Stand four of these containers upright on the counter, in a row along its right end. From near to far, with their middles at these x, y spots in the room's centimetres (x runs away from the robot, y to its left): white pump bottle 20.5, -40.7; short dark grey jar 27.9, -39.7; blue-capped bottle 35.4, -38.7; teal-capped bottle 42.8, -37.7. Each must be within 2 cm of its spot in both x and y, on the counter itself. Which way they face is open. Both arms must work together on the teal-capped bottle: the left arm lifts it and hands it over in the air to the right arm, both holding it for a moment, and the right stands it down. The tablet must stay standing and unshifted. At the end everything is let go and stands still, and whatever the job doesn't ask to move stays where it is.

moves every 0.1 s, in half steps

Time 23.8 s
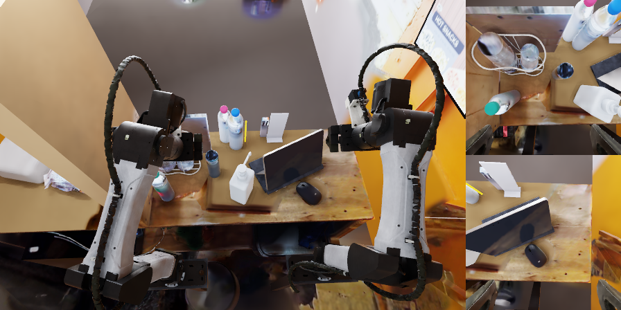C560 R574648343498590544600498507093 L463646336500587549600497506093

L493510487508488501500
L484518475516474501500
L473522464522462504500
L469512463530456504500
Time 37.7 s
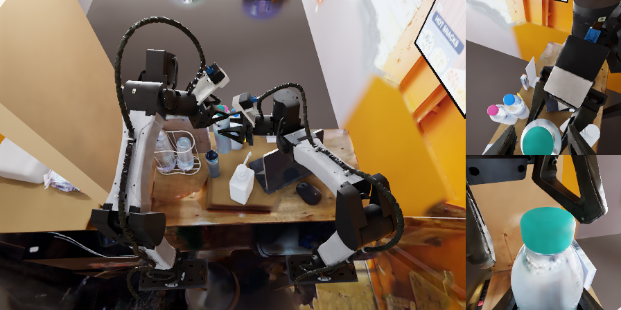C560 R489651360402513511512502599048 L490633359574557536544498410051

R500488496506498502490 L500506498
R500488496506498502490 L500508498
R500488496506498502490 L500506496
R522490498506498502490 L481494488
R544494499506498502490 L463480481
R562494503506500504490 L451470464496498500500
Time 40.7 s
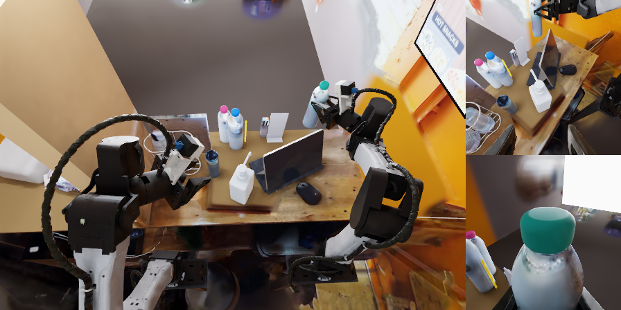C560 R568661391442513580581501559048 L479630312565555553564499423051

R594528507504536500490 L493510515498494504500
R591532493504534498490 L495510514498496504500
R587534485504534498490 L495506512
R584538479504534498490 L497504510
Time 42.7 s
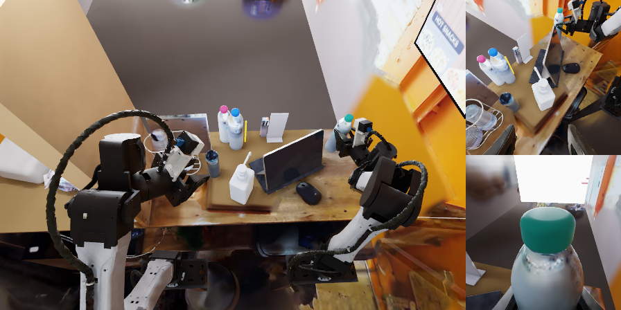C560 R594690382474514596597501526048 L478632314563556553565499424051

R510506497504504498490
R510500497504504498490
R510496497506504498490
R510498497504504498490
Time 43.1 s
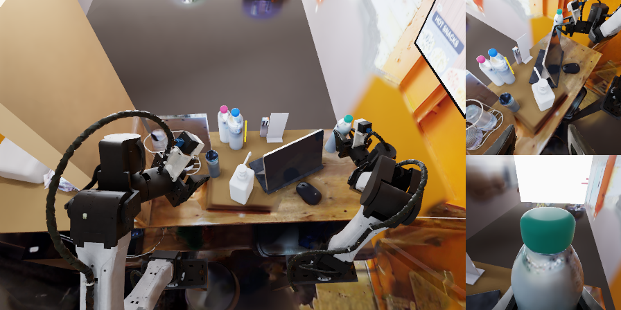C560 R594691382474514596597501526048 L479632313563556553565499424051

R510498497
R510500497
R508500499
R504500500
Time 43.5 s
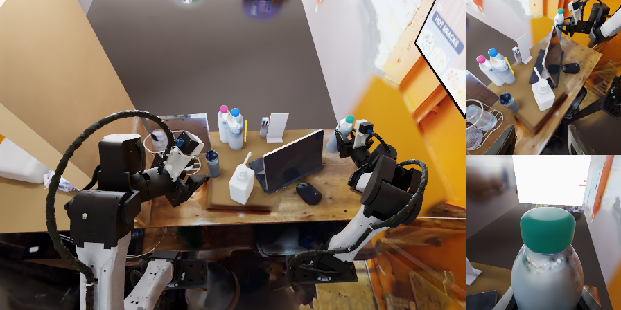C560 R595691381475513596597500525048 L479632313563556553565499424051

hold
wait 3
R498508500
R498518500
R498526500
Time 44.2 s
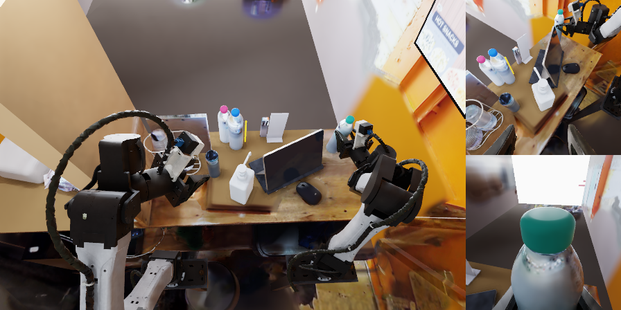C560 R596692381476513596597500524048 L479632313563556553565499424051

R498528500
R498518500
R498512500
R498510500500500500526
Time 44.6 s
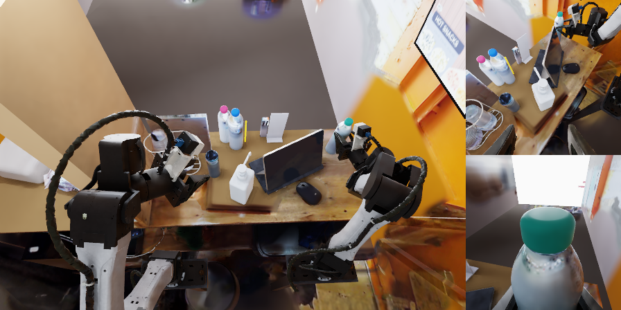C560 R596694381476512596597499524048 L479632313563556553565499424051

R498510500498500502526
R498510500498500502524
R498520498492500503500
R496526498490500505500
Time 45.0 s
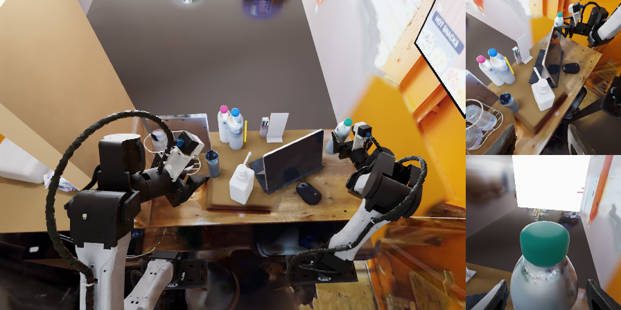C560 R596692382476508597597496524073 L479632313563556553565499424051

R496528498487500507500
R496526498490500505500
R502510474492500505500
R510492451494500504500
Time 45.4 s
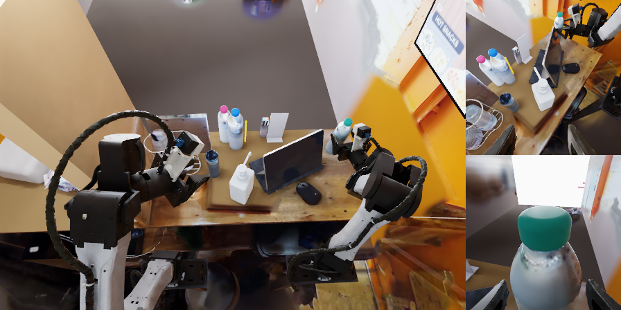C560 R596696380477513596597500524073 L479632313563556553565499424051

R511470431494500502500
R510440425500498496500
R483428432499492492500
R461440439493488491500
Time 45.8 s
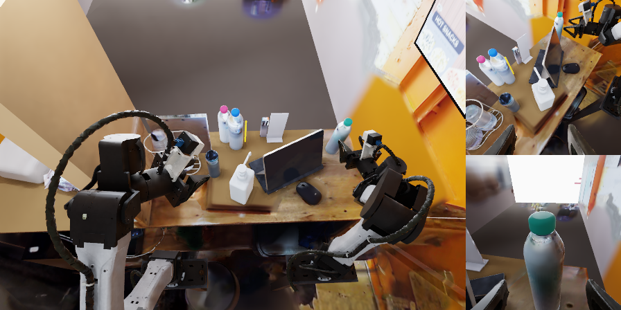C560 R597688369479514597598501521073 L479632313563556553565499424051

R438454451485486493500
R427466458480486494500
R418478469478486496500
R412488477474486498500
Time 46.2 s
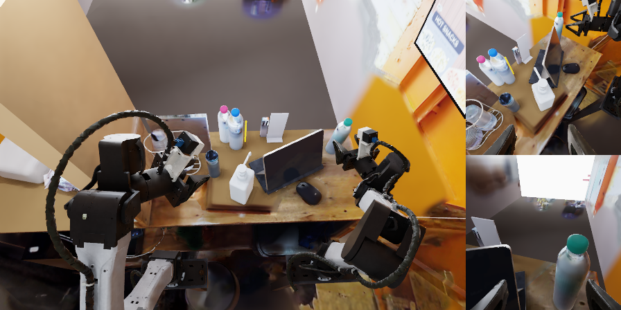C560 R589679364474519595596498527073 L479632313563556553565499424051

R413492483474488496500
R419484488474490494500
R424472492479490490500
R426466492481490490500
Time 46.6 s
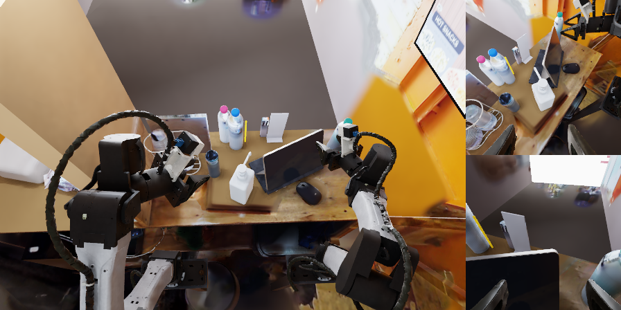C560 R572676362465532588593501536073 L479632313563556553565499424051

R427466490481492488500
R425468490479492488500
R427468490481492486500
R429468490481492486500
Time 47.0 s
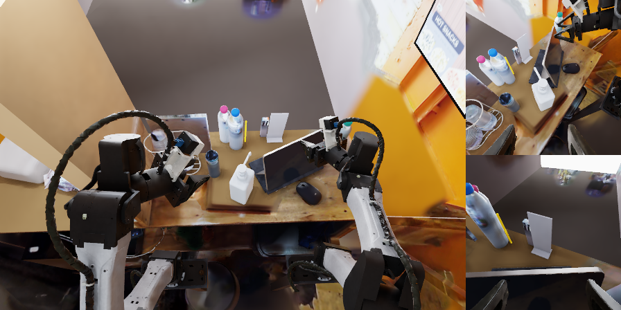C560 R559672361460543581590501543073 L479632313563556553565499424051

R429470486481492486500
R427468486483492485500
R427466486483492485500
R427470486481494486500
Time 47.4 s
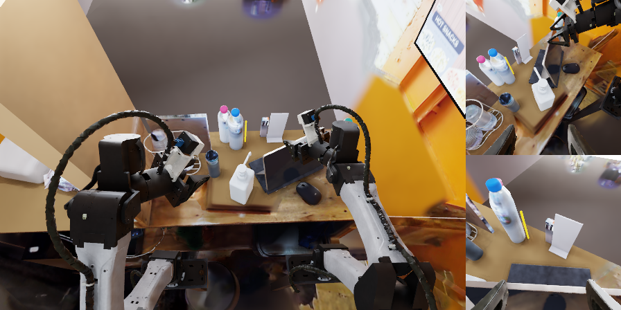C560 R544668360457553573586499551073 L479632313563556553565499424051

R429474486481494486500
R431476487479496486500
R431476485481496486500
R431476485481496486500
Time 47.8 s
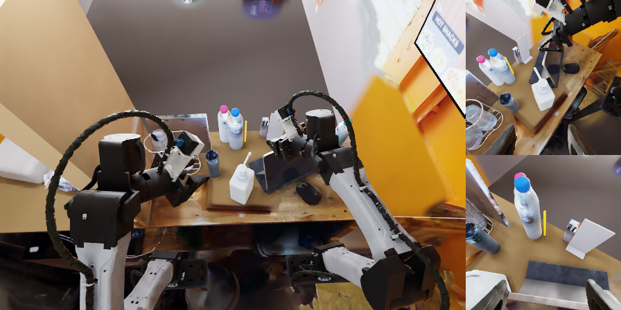C560 R531665358457563564582499557073 L479632313563556553565499424051

R429480482483496487500
R429482482483496487500
R427488482483496487500
R429492482483496487500
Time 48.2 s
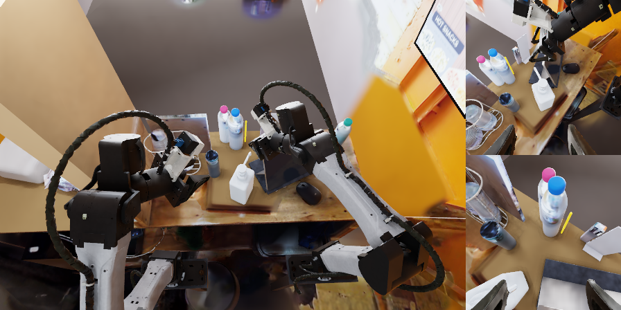C560 R517665356458573554578498562073 L479632313563556553565499424051

R429498482483496487500
R429502480483494487500
R429504480485494487500
R429506480485494487500
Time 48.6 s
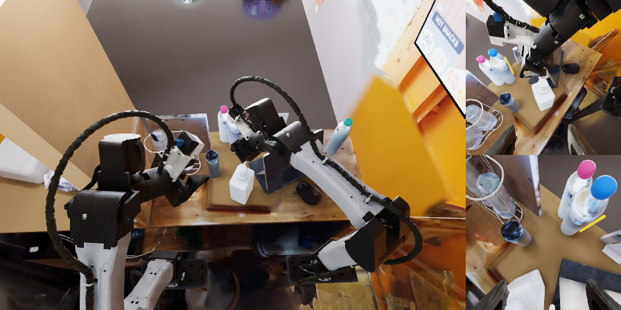C560 R503667353461581544574499567073 L479632313563556553565499424051

R429514482487496487500
R431518485487496487500
R457510489491500491500
R466514493495500492500
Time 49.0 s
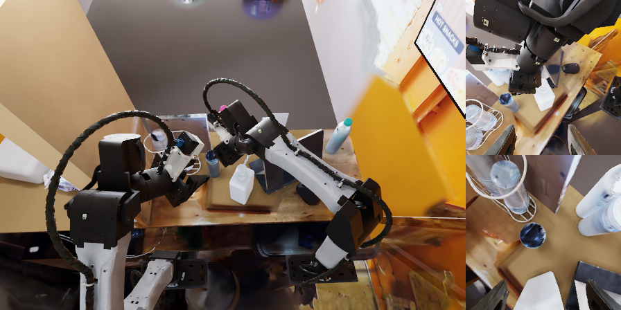C560 R492673351465587536571499570073 L479632313563556553565499424051

R472514496496500494500
R466514497498500496500
R472506498
R480504502
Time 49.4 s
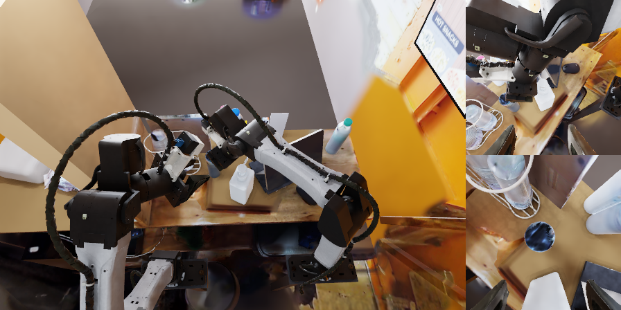C560 R489678350469589533571499571073 L479632313563556553565499424051

R483498509504500502500
R481500511
R479504510
R479504510
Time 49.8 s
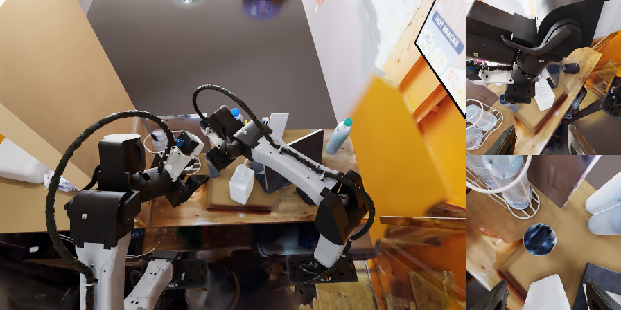C560 R488680351469590532571499571073 L479632313563556553565499424051

R481502509
R481504509
R483508507
R486508503
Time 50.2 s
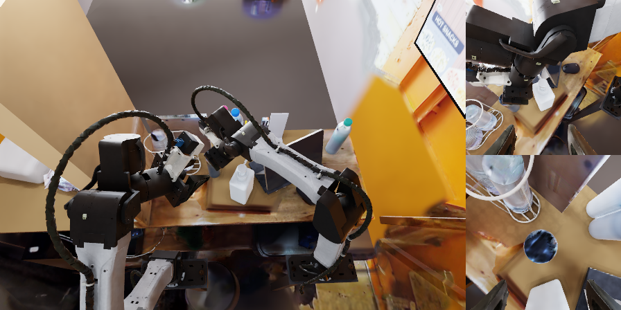C560 R487681352468589533571499571074 L479632313563556553565499424051

R490504501
R490498501
R492496501
R492496501
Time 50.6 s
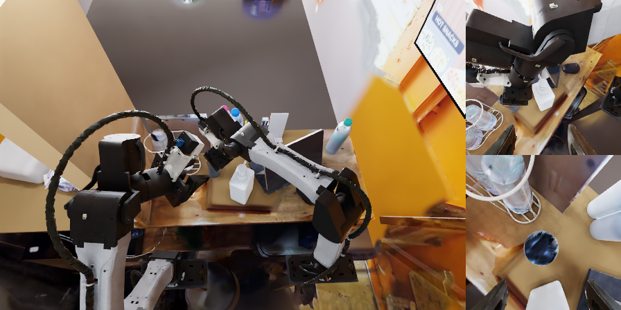C560 R486682352468589533571499571074 L479632313563556553565499424051

R492498499
R496498500
hold
hold
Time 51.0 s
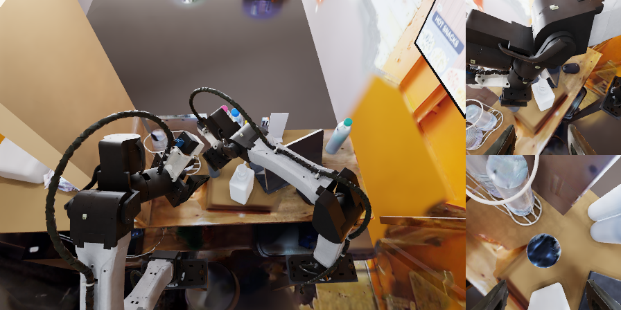C560 R485681352468588534571499571074 L479632313563556553565499424051

hold
R491522509
R480544519
R474562526
R472570530
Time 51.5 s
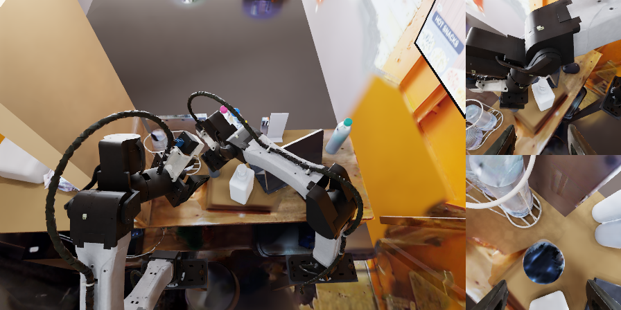C560 R483689354469589533571498571074 L479632313563556553565499424051

R474552526
R476534524
R482516519
R487508515
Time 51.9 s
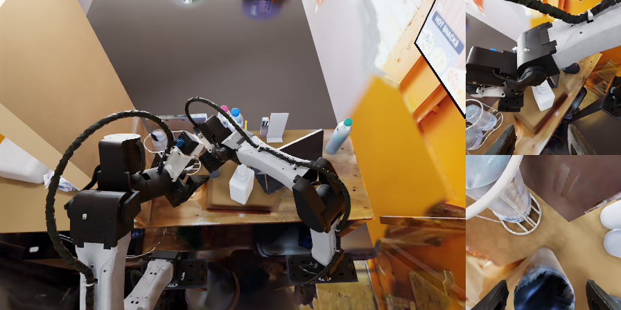C560 R480695357468589533571498571074 L479632313563556553565499424051

R493504509
R496504506
R498502504
hold
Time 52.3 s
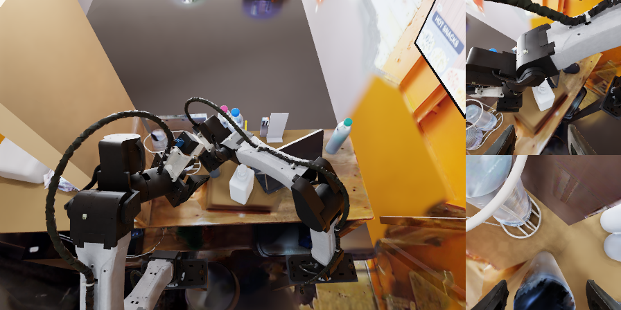C560 R479695358468588534571498571074 L479632313563556553565499424051

hold
hold
R500502502498500498460
R500500502498500500460
R500498502498500500460
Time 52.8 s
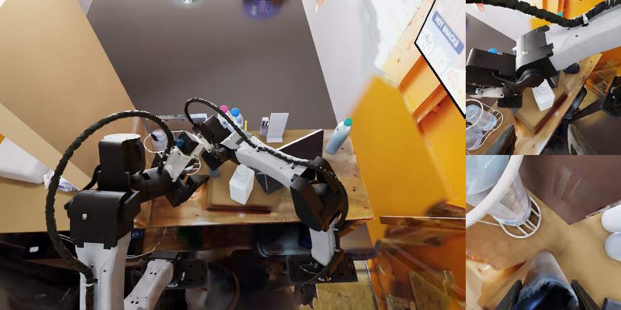C560 R479696358468589534571498571046 L479632313563556553565499424051

R500496502500500500460
R500496500500500500460
R500496500500500500460
R500486500
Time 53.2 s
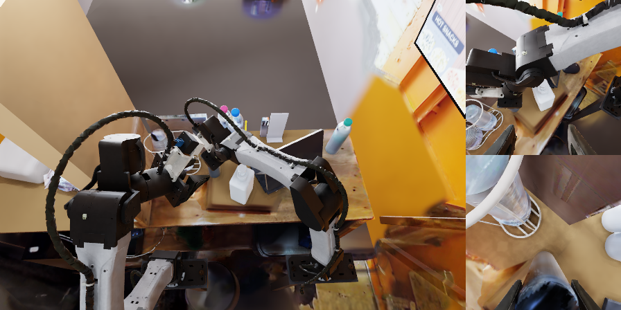C560 R479696358468589534571498571046 L479632313563556553565499424051

R500474500
R500454500
R498434502
R498444502
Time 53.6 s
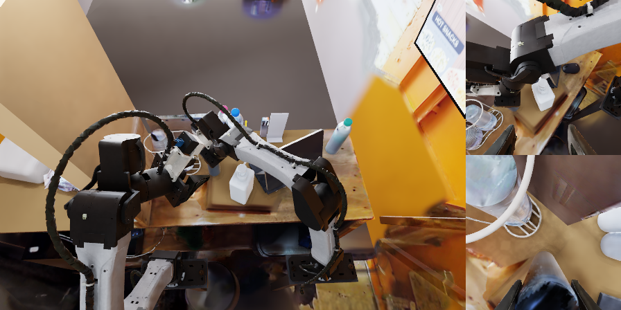C560 R479691359469589533571498571046 L479632313563556553565499424051

R500464500
R506486494
R504488496
R500486500
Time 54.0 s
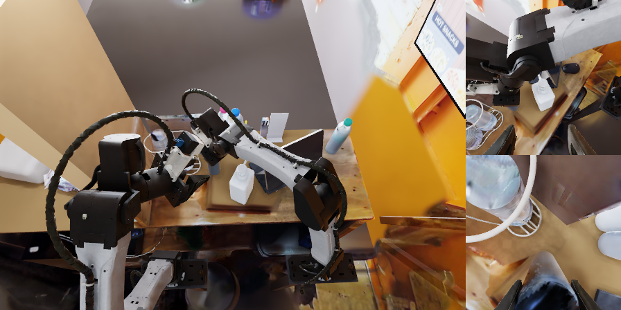C560 R479690358469590532571498571046 L479632313563556553565499424051

R500484500
R498484502
R498484502
R498486502
R498486502
R498486502
R498486502
R498486502
R498488502
R498492502
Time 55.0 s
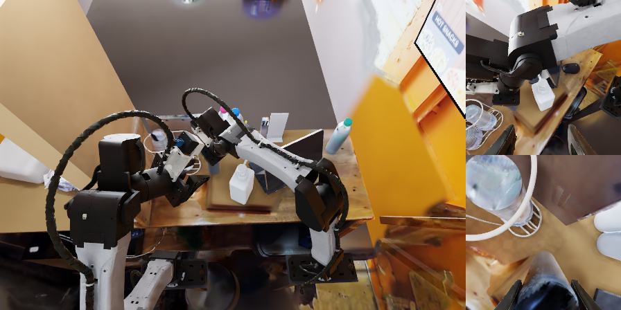C560 R479688358469589533571498571046 L479632313563556553565499424051

R498496502
hold
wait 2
R502476500
R506450500
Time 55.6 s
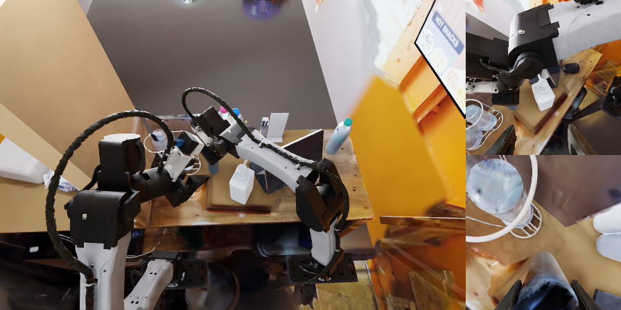C560 R479686358468588534571498571046 L479632313563556553565499424051

R520430504
R536424503498502498490
R558434501494502494490
R574442504493502491490
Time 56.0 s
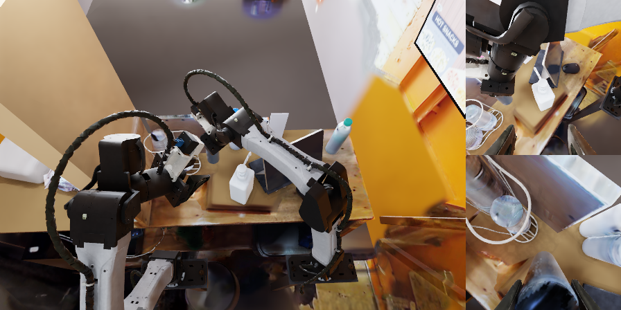C560 R482673361466586538572498569046 L479632313563556553565499424051

R580450502491502491490
R578454500491500491490
R577456496491498493490
R577456496492498493490
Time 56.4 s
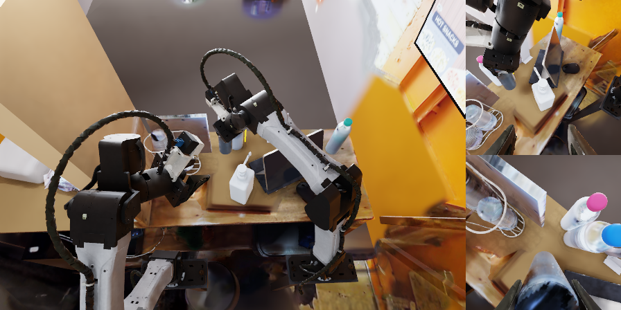C560 R493663364468587539575498566046 L479632313563556553565499424051

R579458494492498493490
R579456494492498495490
R577458490492496495490
R577460488492496495490
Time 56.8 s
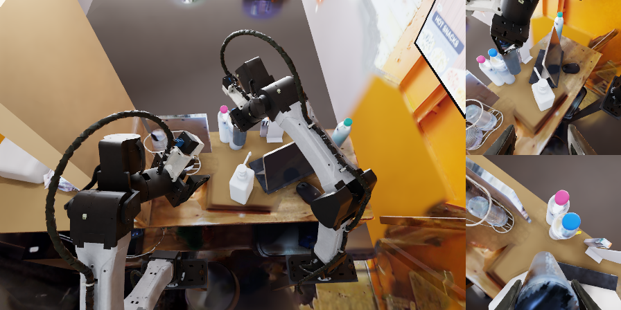C560 R505653367469586540577498564046 L479632313563556553565499424051

R578464480490496495490
R576464476490496495490
R577470468490496495490
R577474462490496495490
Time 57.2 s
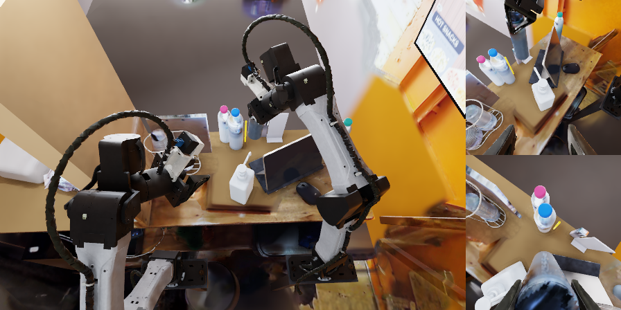C560 R517645366471586541579497562046 L479632313563556553565499424051

R580482454490496497490
R582488452490496497490
R582498452490494497490
R580514450488494497490
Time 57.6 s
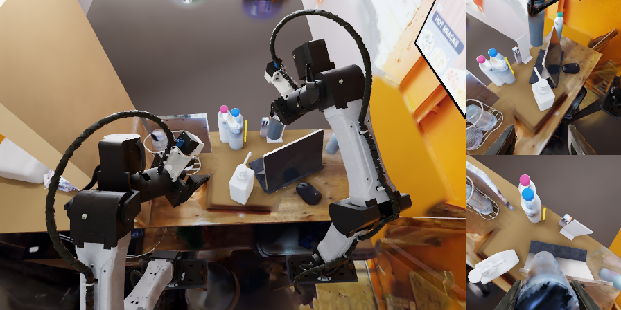C560 R532639361472585544580496559046 L479632313563556553565499424051

R576528454486492497490
R574532456486490499490
R571536461488490499490
R569542463488488501490
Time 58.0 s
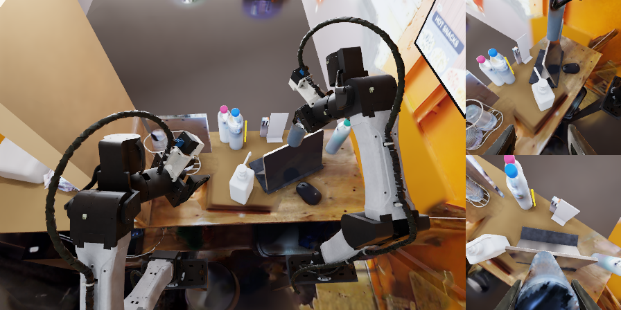C560 R545640356474586543581496558046 L479632313563556553565499424051

R567550467488486501490
R564554473490484501490
R562558479490482501490
R558560482492480503490
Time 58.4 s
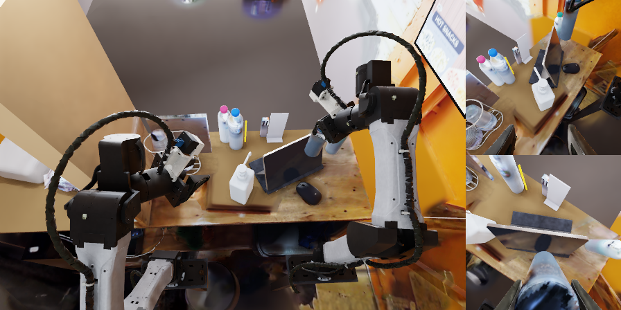C560 R558645351475588540581497558046 L479632313563556553565499424051

R557560486494480504490
R557560486496480506490
R555560486498480506490
R553560484498480506490
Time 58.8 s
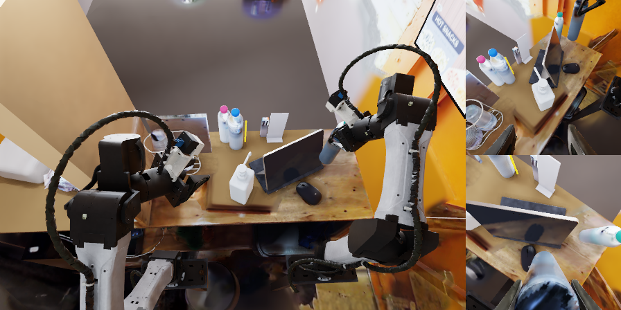C560 R573654349475589538579497561046 L479632313563556553565499424051

R551562484498480506490
R551562484497480508490
R551564484497482508490
R549570486497482510490
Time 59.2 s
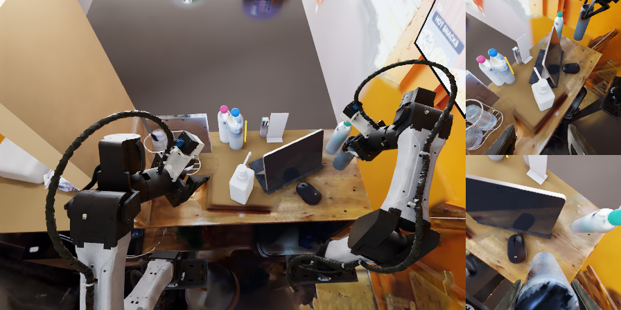C560 R583660347475589538578495563046 L479632313563556553565499424051

R547578486495482512490
R547584488493482513490
R543588487493482513490
R539590487495482514490
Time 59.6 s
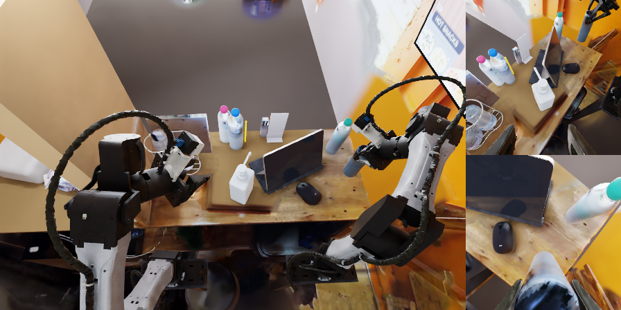C560 R595671345474589537575494566046 L479632313563556553565499424051

R517568489495484514490
R507566492495486516490
R496566494495488516490
R497574488493492517490
